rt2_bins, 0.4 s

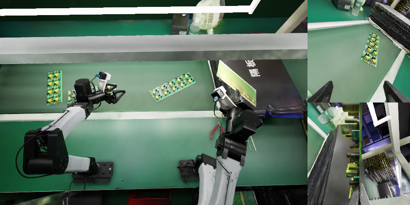R 275 -382 307, 93 -35 -13, -5 -47 88, 3. L 388 139 146, 54 -75 -39, -65 -66 38, 81. Camera 0 -38 859, 40 -1 -92, -2 -100 0

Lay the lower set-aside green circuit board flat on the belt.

0 141 165 126 151 120 157 255 121 93 135 117 111 110 34
